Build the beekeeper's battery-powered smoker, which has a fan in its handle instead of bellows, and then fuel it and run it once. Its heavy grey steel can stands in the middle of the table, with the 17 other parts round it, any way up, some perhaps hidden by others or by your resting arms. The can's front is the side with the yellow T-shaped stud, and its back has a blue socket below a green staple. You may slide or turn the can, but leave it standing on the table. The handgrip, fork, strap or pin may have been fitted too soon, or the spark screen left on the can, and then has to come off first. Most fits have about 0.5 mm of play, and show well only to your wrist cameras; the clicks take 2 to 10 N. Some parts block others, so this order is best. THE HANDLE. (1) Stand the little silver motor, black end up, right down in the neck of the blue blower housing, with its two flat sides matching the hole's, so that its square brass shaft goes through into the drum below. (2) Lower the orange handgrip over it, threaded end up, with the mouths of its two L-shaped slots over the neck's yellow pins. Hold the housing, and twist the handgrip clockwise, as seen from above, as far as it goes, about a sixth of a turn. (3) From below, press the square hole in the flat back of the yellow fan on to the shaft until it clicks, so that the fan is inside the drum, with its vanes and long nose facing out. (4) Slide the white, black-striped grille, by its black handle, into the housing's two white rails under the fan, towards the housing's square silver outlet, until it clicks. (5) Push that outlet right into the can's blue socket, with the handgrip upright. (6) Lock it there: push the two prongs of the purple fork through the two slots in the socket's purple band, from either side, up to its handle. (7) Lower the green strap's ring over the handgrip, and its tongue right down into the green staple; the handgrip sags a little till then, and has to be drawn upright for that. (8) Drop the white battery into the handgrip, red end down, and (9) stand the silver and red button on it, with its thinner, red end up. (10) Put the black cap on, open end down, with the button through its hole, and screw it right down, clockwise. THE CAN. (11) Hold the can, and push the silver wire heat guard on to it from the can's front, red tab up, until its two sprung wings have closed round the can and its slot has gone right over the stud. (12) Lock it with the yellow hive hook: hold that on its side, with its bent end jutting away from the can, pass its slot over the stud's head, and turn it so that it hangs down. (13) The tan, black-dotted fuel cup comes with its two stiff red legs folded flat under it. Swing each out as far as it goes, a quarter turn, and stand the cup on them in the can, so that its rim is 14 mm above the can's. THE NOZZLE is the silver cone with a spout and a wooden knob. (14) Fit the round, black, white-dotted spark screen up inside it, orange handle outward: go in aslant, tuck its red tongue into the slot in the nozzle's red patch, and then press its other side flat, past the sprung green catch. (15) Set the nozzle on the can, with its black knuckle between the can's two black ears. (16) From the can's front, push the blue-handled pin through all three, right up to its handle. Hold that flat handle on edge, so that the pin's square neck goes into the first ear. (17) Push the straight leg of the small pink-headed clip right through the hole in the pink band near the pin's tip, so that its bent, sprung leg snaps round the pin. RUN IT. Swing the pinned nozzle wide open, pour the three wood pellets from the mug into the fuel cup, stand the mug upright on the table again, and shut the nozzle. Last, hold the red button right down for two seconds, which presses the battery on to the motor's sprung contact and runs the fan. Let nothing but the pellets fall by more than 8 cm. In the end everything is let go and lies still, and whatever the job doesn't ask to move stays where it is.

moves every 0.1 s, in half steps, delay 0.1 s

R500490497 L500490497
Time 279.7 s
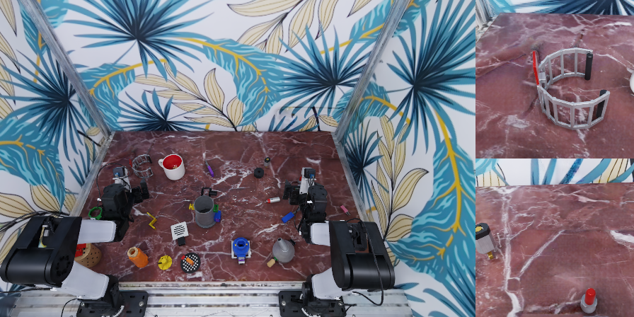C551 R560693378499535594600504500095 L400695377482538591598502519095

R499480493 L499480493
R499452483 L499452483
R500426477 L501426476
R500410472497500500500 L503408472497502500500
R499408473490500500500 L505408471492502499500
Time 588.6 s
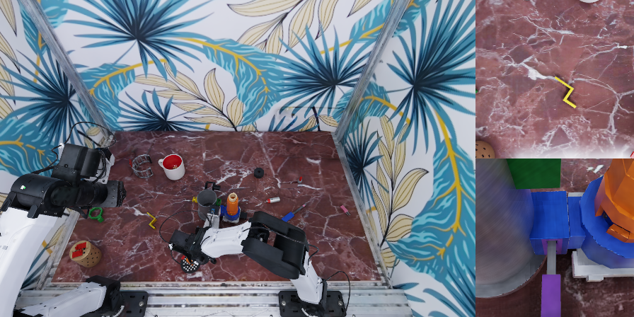C551 R483714340515570570598500479010 L416650336500588547600498503052

R492498499498502491491
R492496499500502490491
R494500499502500496491
R499502498504500502491
hold
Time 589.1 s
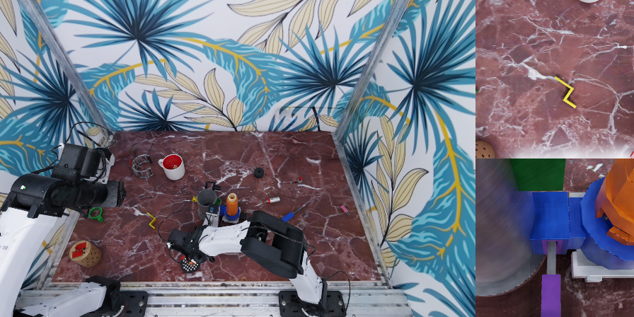C551 R483714340517571568597498478010 L416650336500588547600498503052

hold
hold
R497500497
R497500497
R497500497
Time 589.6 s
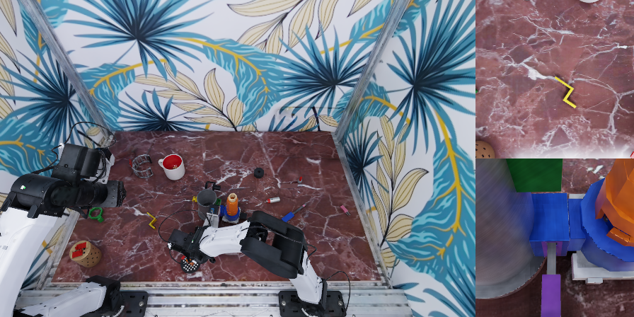C551 R483714341516570569597499478010 L416650336500588547600498503052

R497500497
R497500497
R497500497
R497500497
R497500497
R497500497
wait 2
R500500503
R501500507
R503500510
R502500512
R503500516
R502500519
R503500523
R506500526
R505500522
R504500517
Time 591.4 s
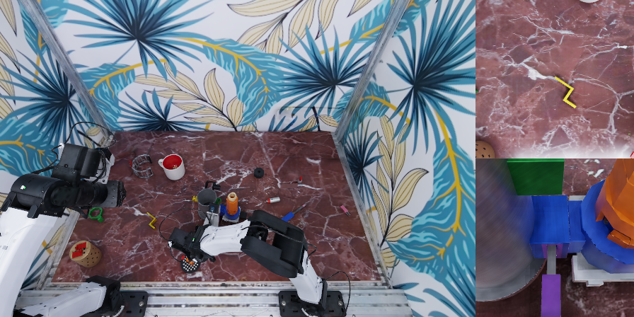C551 R483714342516570570598499478010 L416650336500588547600498503052

R504500515
R503500513
R503500513
R504500512
R503500513
R504500512
R504500512
R504500512
R504500512
R504500512
R504500512
R503500510
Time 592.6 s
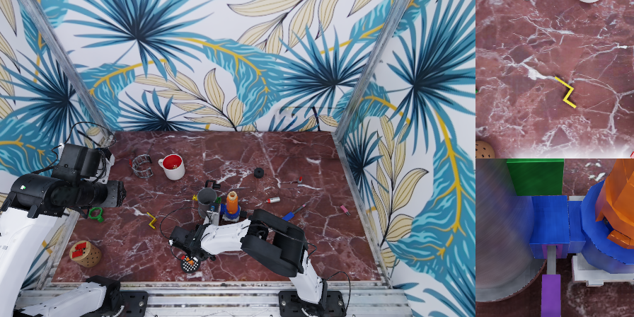C551 R483714343516570570598499478010 L416650336500588547600498503052

R501500504
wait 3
R501498507
R500498513
R503496513499500506491
R503494510502500512491
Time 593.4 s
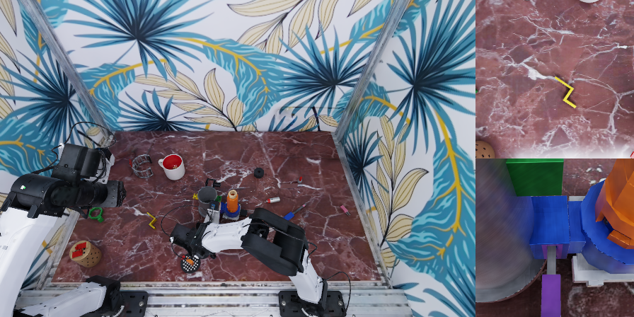C551 R483714344516570570598499478010 L416650336500588547600498503052

R504496505501500507491
R503496500500502503491
R502498499496502495491
R502500499497502490491
R500502500497504493491
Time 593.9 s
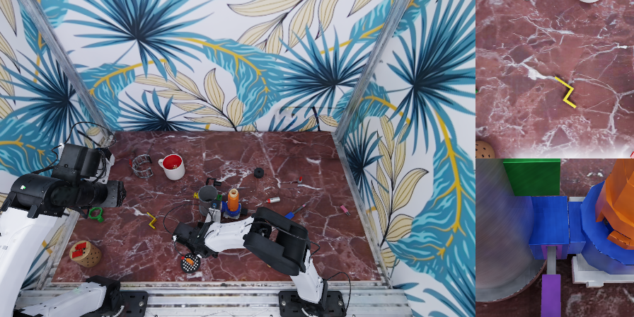C551 R484714345515570570598500480010 L416650336500588547600498503052

R500504500498504494491
R498506501501504504491
R496506501503502510491
R494504502503502510491
R494502499502502509491
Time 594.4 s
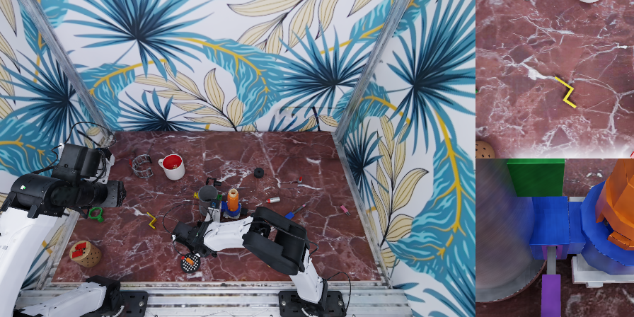C551 R484714346515569570598499479010 L416650336500588547600498503052

R493500498498502501491
R493498498496502495491
R493498498497502493491
R493496498495502491491
R496498498499502498491
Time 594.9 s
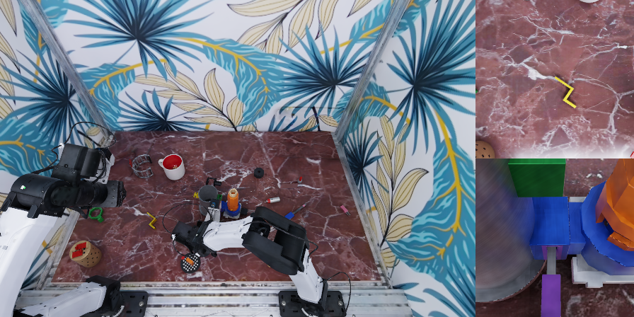C551 R484714346517570570598498479010 L416650336500588547600498503052

R499500498502502506491
R499500498502502506491
hold
hold
hold
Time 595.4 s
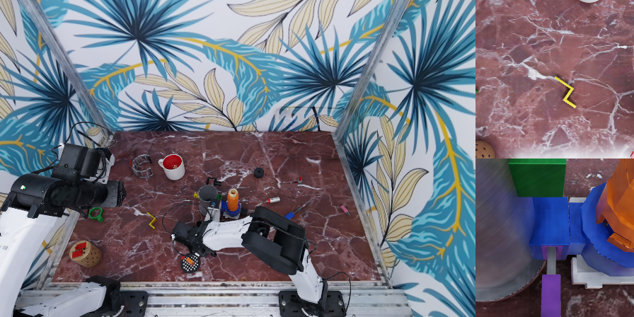C551 R484714346517570570598498479010 L416650336500588547600498503052

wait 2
R498500501
R499500506
R501500507
R502500512
R503500513
R504500515
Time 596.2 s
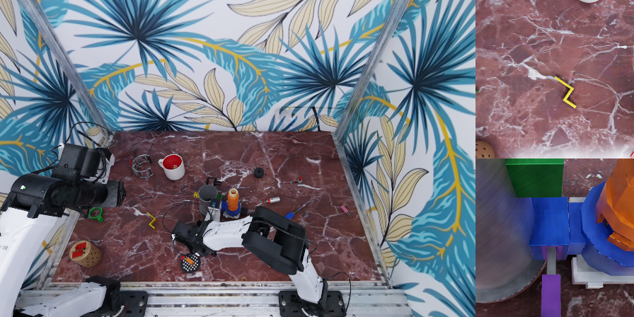C551 R484714346516570570598499478010 L416650336500588547600498503052

R504500512
R503500510
R503500507
R502500506
R502500506
